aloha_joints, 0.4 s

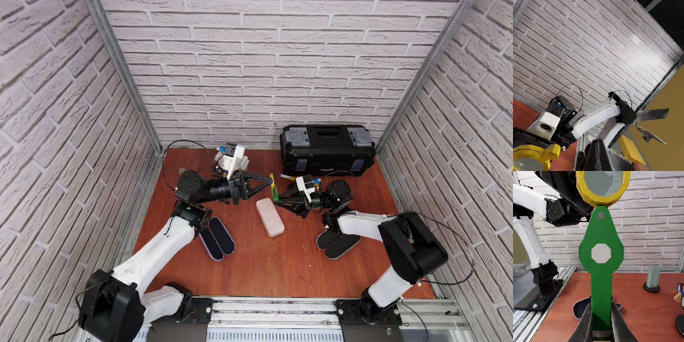R joints 25 96 43 67 -69 13, 276 -5 260, -8 99 8, 100 8 -3, 16. L joints -24 69 50 43 59 -59, 237 40 417, 7 -98 21, -79 7 61, 0. Camera -116 73 900, 62 -1 -78, 1 -100 2
[-0.411, 1.203, 0.866, 0.749, 1.038, -1.025, 0.00, 0.439, 1.682, 0.745, 1.170, -1.212, 0.234, 0.17]

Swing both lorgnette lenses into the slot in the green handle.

[-0.479, 1.206, 0.798, 0.723, 0.958, -0.966, 0.00, 0.439, 1.688, 0.736, 1.211, -1.221, 0.233, 0.00]
